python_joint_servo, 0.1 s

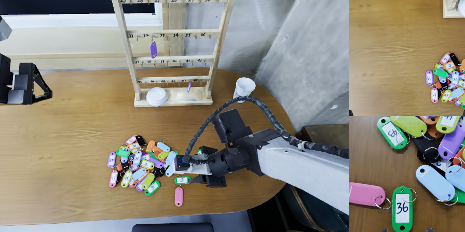R joints 20 83 36 -30 -35 -70, 197 -54 40, -3 60 -80, 100 8 2, 33. L joints 13 76 98 -85 6 12, 269 273 310, 46 0 -89, 0 -100 0, 93. Camera 55 3 548, 56 -2 -83, -2 -100 1
right.servo_j([0.350, 1.449, 0.626, -0.525, -0.609, -1.230])
right.gripper.move(0.033)
left.servo_j([0.228, 1.332, 1.713, -1.484, 0.113, 0.203])
left.gripper.move(0.093)

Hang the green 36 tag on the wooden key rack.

right.servo_j([0.371, 1.499, 0.583, -0.408, -0.620, -1.187])
right.gripper.move(0.034)
